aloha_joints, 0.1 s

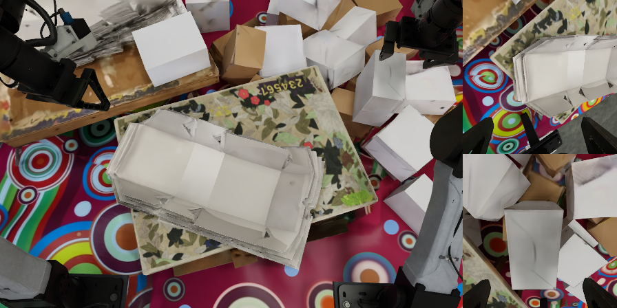R joints -6 143 145 -87 0 4, 493 -362 113, 9 0 -100, -17 -98 -1, 92. L joints 4 105 99 -87 24 24, 332 266 187, -2 -41 -91, -32 -86 40, 92. Camera 51 -7 703, 34 2 -94, 3 -100 -1
[0.078, 1.840, 1.732, -1.520, 0.423, 0.423, 1.00, -0.109, 2.500, 2.530, -1.513, -0.007, 0.065, 1.00]

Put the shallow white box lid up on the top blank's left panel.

[0.075, 1.846, 1.738, -1.522, 0.447, 0.427, 1.00, -0.098, 2.515, 2.556, -1.524, -0.001, 0.074, 1.00]
